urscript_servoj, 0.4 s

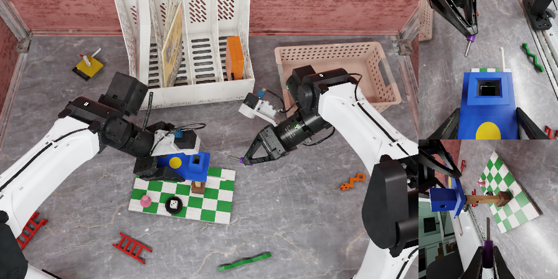R joints 15 113 89 -77 -54 -27, 290 -83 148, -33 75 -58, 43 -43 -79, 12. L joints -22 96 75 -53 43 67, 274 61 158, -10 -70 -71, -99 13 2, 64. Camera 12 -6 847, 42 1 -91, 2 -100 -1
servoj([0.2625, 1.9804, 1.5606, -1.3521, -0.9484, -0.4743]) # right
rq_move(222) # right
servoj([-0.3806, 1.6810, 1.3015, -0.9209, 0.7456, 1.1741]) # left
rq_move(81) # left

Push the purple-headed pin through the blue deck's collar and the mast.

servoj([0.2625, 1.9804, 1.5606, -1.3521, -0.9457, -0.4729]) # right
rq_move(255) # right
servoj([-0.3810, 1.6937, 1.2273, -0.8275, 0.7419, 1.1752]) # left
rq_move(192) # left
